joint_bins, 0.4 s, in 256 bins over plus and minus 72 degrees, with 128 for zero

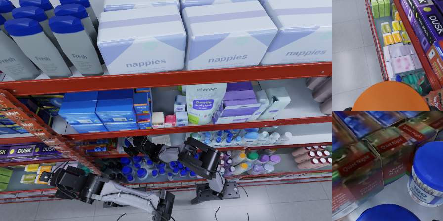R joints 60 112 55 28 6 3, 271 208 79, 53 69 -49, 79 -61 0, 86. L joints 73 31 40 -46 -1 -3, 58 443 213, 21 77 -60, 97 -25 3, 68. Camera -84 11 980, 51 -1 -86, -6 -100 -2

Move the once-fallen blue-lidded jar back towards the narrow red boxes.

128 128 127 129 128 128 224 128 128 128 128 128 128 176
